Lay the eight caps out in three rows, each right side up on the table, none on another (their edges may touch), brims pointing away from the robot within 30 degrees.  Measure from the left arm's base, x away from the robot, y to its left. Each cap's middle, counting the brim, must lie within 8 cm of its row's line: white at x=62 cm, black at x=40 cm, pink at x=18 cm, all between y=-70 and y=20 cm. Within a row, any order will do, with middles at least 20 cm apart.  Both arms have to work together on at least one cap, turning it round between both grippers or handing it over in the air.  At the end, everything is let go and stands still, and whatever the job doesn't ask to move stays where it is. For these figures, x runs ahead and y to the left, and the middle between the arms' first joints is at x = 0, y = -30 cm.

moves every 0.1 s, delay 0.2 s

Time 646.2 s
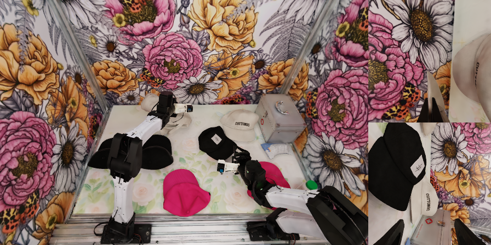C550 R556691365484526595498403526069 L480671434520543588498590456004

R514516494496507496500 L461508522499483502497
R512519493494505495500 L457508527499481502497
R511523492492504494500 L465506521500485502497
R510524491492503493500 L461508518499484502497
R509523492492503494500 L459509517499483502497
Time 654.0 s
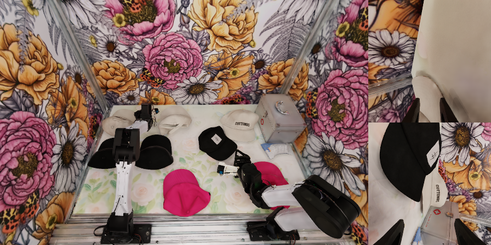C550 R560698364494530595497405530069 L418713447449548571527588460027

R499507508 L506496489
R498514516 L514492479
R498517521 L517476475
R498512523501500500500 L518458477
R497501519503500502500 L513455485
R496498519504500502500 L504441491505499497500
R498502517 L497432495507498495500
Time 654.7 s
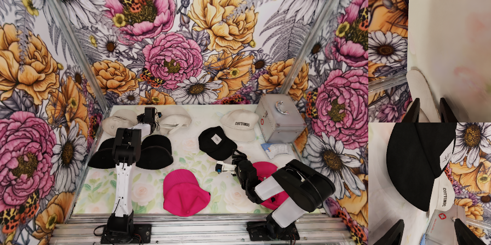C550 R559705370495534594496406533069 L423713439449551570526586456027

R500506514 L496436496507498495500
R501508516 L498441494509500488500
R500507518 L499446491511501482500
R500509519 L498449486512502476500
R500509517 L498450483513502474500
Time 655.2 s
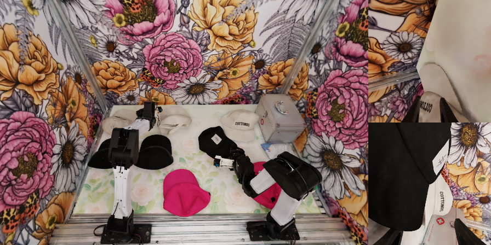C550 R558705377495531595497405531069 L426700437453551572531586460027

R500509515 L500450483513502472500
R500509514 L504452482513502471500
R501508509 L507454481512503471500
R501507503 L508456478510503470500
R502507499 L508457476509503470500
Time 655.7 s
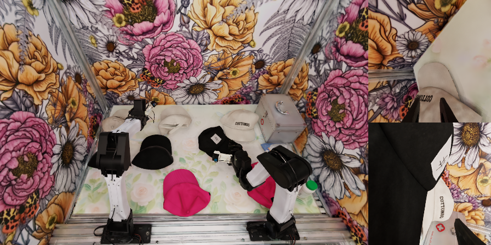C550 R557707385495530595498405530069 L425689430469555578556577468027

R502507498 L508458475509503470500
R502507498498500499492 L510460472507503470500
R502507498498500499492 L511462471507503469500
R503506499498500500484 L512463470505504469523
R502505499499500500484 L513464468504504469523
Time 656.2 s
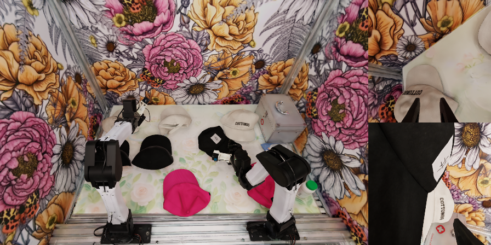C550 R557707385495530595498405530064 L428681421490556582579555473027

R502503499499500500484 L513465469503504471513
R500502498499500500484 L514468470503504474500
R500500498500500500484 L513472474502504478500
R500500499500500500484 L509477482502503485500
R500500499500500500484 L507479484502502488500
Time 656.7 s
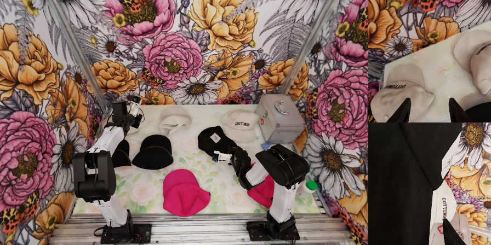C550 R558709385495531595497405531034 L431674411510555583592526472050

R500500499500500500484 L506480485502502489500
R500500499500500500487 L505480484502502490500
R500501499499500500490 L504477485503502491500
R501507497497500499492 L503476486503502492500
R502513495494500498494 L504477485503502492500
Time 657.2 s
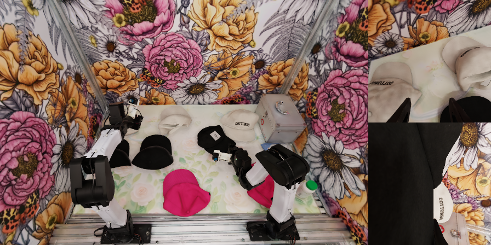C550 R557706386494527596499404527008 L434673407519555582595511470050

R502513495494500498495 L503478485503502492500
R502513496494500498495 L503480488503502494500
R502512496494500498495 L501481491503502496500
R502511496495500498495 L501482493504501498500
R501511496495500498495 L500482494504501499500
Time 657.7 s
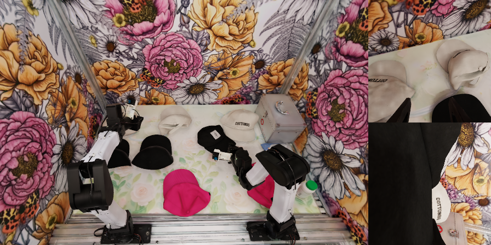C550 R557705386494526596499404526005 L435671404524553581595503470050

R501511497496500498495 L499481494504501500500
R501511497496500498495 L499480495505501500500
R502511497496500498495 L499482496504501500500
R501511497496500498495 L500488498503501500500
R501511497496500498495 L500496499
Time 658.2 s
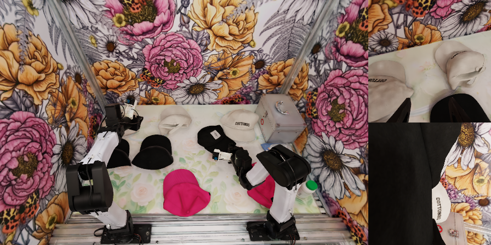C550 R557705386494527596499404527005 L435669402525552582595502469050

R501511497496500498495
R502511497496500498495
R502510497496500499495
R501510497496500499495
R501510497496500499495
R501510497496500499495
R501510497496500499495
R501510497496500499495
R501510497496500498495
R501510497496500498495
R501510497496500498495
R501509497496500498495
R501495496496500498495 L501493493499500493500
R502482495496500498495 L502485484498501486500
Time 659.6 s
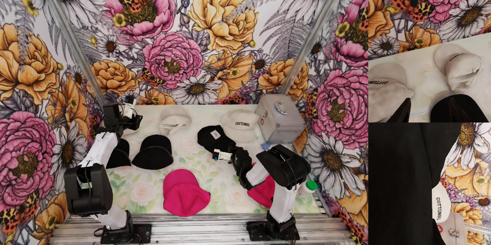C550 R557705386494527596499404527005 L435667402526550582595502469050

R502468491496500498495 L504481479498502482500
R501458490 L507477477498503481500
R500448490 L511480477497504481500
R498452496505500501495 L511491482496503484500
R495444499509500503495 L510494482495503484500
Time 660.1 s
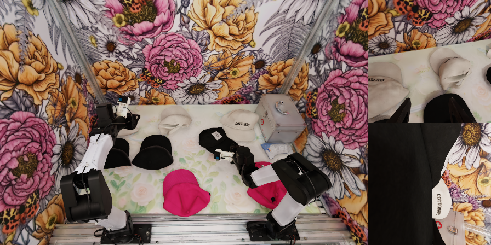C550 R559701382496537593496407536005 L435661397533546582594489468050

R494432502512500504495 L510493480494503484500
R493419502514500505495 L510491477494503483500
R493424506516500507495 L510493482495503487500
R491429513519500509495 L509498487496502491500
R490430518522501510495 L507502492497502494500
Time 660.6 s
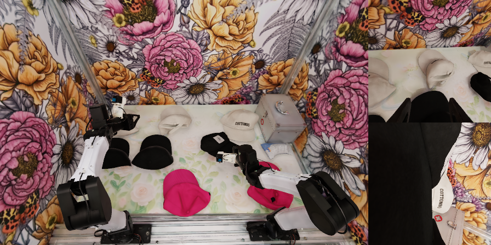C550 R560697375498548588490413548005 L437656392543543580590472466050

R490431520524501511495 L505504494497501495500
R484418514525494513495 L507499487496502491500
R484419514526494513495 L506499488496502492500
R485420515526495513495 L505498490497501494500
R485422520527497513495 L503498494498501496500
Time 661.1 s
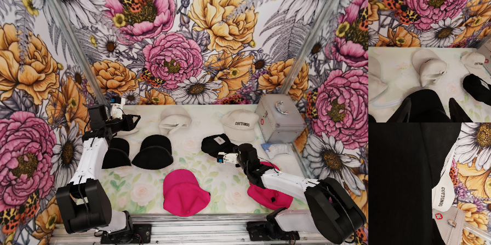C550 R561696373498552586488415551005 L438655389548541578587465466050

R487422523528498513495 L503500496
R487422523529498513495 L502500497
R486422523529498513495 L502499498
R487423523528499512495 L501499498
R489430523527500511495
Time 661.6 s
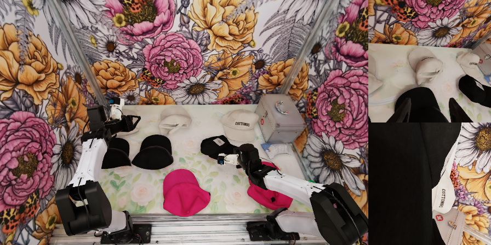C550 R560694372495552585488415551005 L439655388550541576585460466050

R486429514524494512495 L503495491499501495500
R485438506521491511495 L504493488497502492500
R480438496519484512495 L508489481494503486500
R476439490518479512495 L512487477492505482500
R481454493514483509495 L511491482493505486500
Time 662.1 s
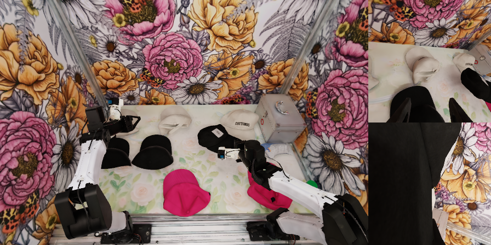C550 R556679374485538591492408537005 L440653385553539575583455466050

R479455491514481509495 L513491479492506484500
R477456489513478509495 L515491477490506482500
R474452484515475510495 L517489473488507480500
R472446481516472511495 L520488470487508479500
R469446479517471512495 L522489470485509479500
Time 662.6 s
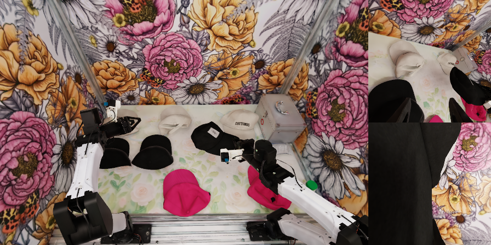C550 R550668368462530587493405530005 L444648377564534569570437466050

R470449478517470511495 L523491470483509479500
R470452476517470511495 L524492470482510479500
R471452475517470511495 L525492471482510480500
R471450474519470512495 L527492471482511481500
R472449473520470513495 L528492471481511481500
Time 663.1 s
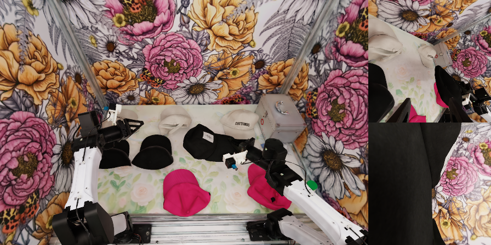C550 R542659359433520572495403523005 L451643366577527558550418473050

R473453472520470513495 L531494472480512482500
R474457472519470513495 L532495472479512483500
R476461472518470512495 L532497474478513484500
R477463471517471512495 L532497475478512485500
R478467470517471512495 L533498477478512486500
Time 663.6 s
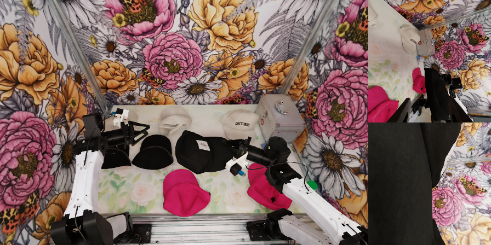C550 R532650350411505545500401512005 L461639356588520543528405486050

R479469468517471512495 L534499478478512487500
R479472467518471512495 L534497481479513488500
R480476465518471512495 L534496484479513489500
R487479472515479510495 L533497488481512491500
R495481480513488508495 L530497490483510492500
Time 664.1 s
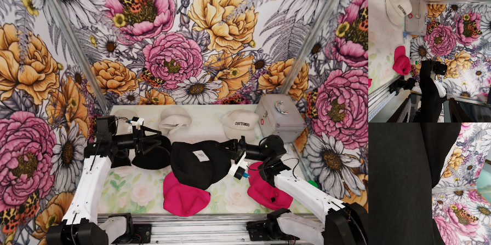C550 R523644341401492512509401506005 L475639347596514524512401510050

R501481486512495507495 L525496493486508494500
R501485491509498505495 L515495497492505496500
R501489494507499504495 L513495499494505497500
R500491496506500504495 L513498500495504498500
R500492497506500504495 L515500499494505498500
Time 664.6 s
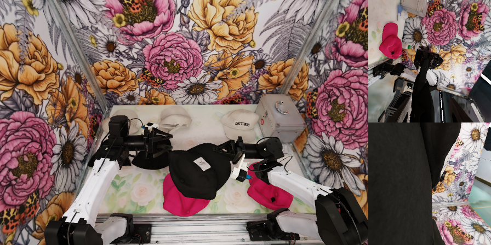C550 R521641336401487497513401500005 L484639343599509510506404528050

R500494498505500503495 L513503500494504498500
R501496500503501502495 L512504502494504499500
R501498501 L512504502494503499500
L512504502495504499500
L510503502496503499500
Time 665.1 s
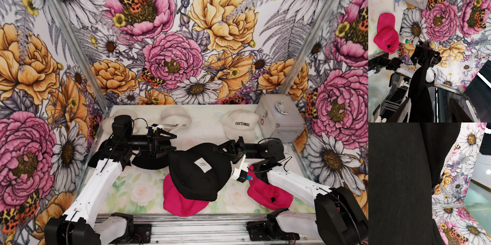C550 R521639335401484495516401496005 L488638341600507504505406534050

R500501502 L507504504497502499500
R500501502 L505505504
R500501502 L504505504
R500502502 L504504504
R500502501 L504504504
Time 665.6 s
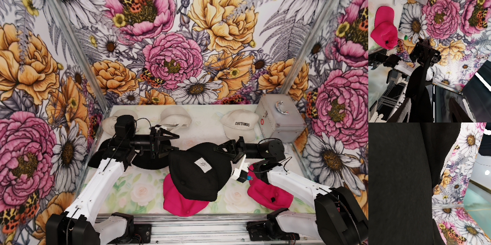C550 R521639335401484495516402495005 L490637341600506502505407537050

R500502501 L503504503
L502502502
hold
hold
hold
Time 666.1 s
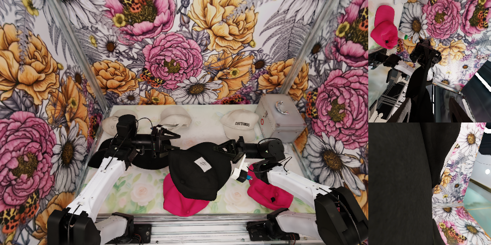C550 R521639335401484496516401495005 L491638341600506501505408538050

hold
L510505501500503498500
L521509501501507496500
L528509500501509495500
L528503501502508495500
L525493499504506495500
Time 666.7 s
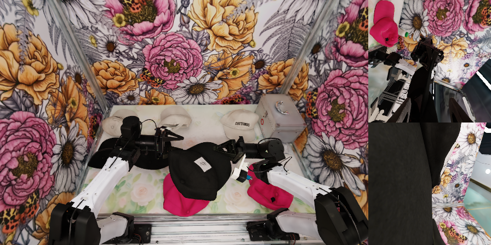C550 R521639335401484496516401496005 L495642341600504495506408540050

L522489499505504496500
L516490500504501497500
L513491502503500498500
L511491504503499499500
L511491505503499499500
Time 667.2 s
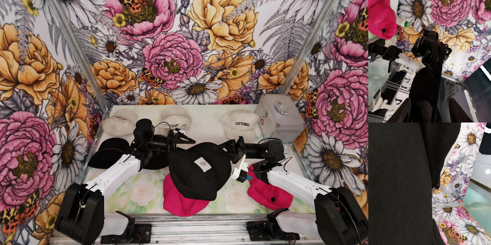C550 R521639335401484496516401495005 L505644339599501484507408539050

L510490505503498499500
L510490505503498499500
L510491505503498499500
L510491506503498499500
L507491506503498499500
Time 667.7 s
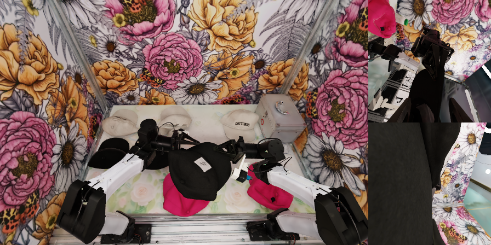C550 R521639335401484496516401495005 L509644338598501481508408539050

L505490506504498499500
L503489506504498498500
L502490507504497499492
L502491506503497499492
L501491506503497499484
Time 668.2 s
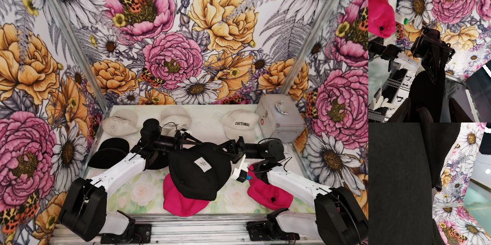C550 R521639335401484496516401495005 L510644338598501481508408539049

L501493505502498499484
L501496503501499499484
L500499502501499500484
L500499501500500500485
L500499501500500500488
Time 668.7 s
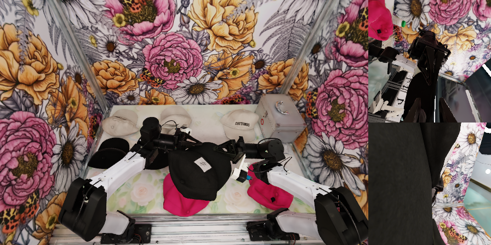C550 R521639335401484496516401495005 L511642339598500483507407537022

L500499500500500500491
L500500500499500500492
R499503498 L499503499497501501493
R499504497498497498495 L499506498495501502494
R499504498499498498496 L499506497495501502495
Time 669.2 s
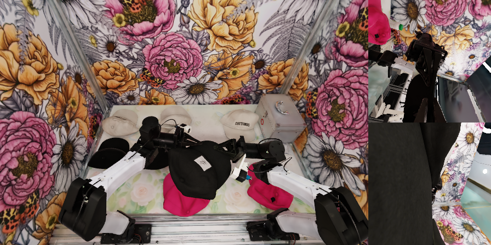C550 R521638336402482498518402493005 L511640340599499485504405532008

R499504498 L499506497495502502495
R499503498 L499506497495502502493
R499504499 L499505498495501502493
R500503499 L500505497495501502493
R500503499 L500505497496501501493
R499503499 L499505498496501501493
R499503499 L499504498496501501493
R500503499 L499504498497501501493
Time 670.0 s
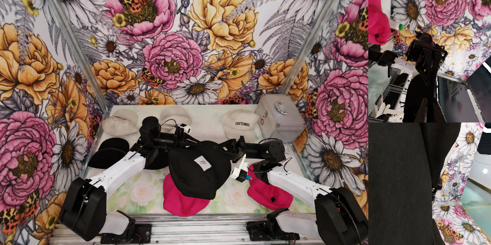C550 R521638336402482498518402493005 L511640340599499485505405532008

R500503499 L500504498497501501493
R500503499 L500504498497501501493
R499502498 L500503498497501501493
R500502498 L500503498
R500502499 L500503498
